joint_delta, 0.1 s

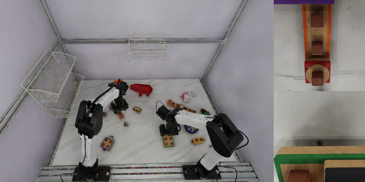R joints 36 96 54 -49 0 33, 216 -147 26, -2 -1 -100, 6 -100 1, 63. L joints -21 117 94 -67 0 -52, 363 164 76, 0 0 -100, 50 -87 0, 55. Camera -127 62 878, 65 -1 -76, -2 -100 0

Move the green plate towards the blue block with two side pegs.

R558509583436499561459 L500500500500500500499
